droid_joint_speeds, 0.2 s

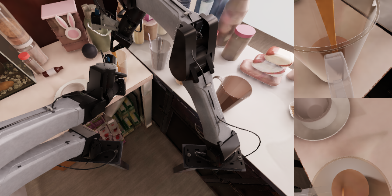R joints 37 139 144 -77 -37 -55, 360 172 191, -15 63 -76, 99 16 -6, 2. L joints -23 51 14 2 -18 -13, 274 157 102, 83 -2 -55, -2 -100 0, 14. Camera -83 3 553, 52 4 -86, 5 -100 -2

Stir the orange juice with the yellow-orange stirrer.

[0.00, -0.01, -0.01, 0.00, 0.00, 0.01, 1.00, 0.00, 0.00, 0.00, 0.00, 0.00, 0.00, 0.89]
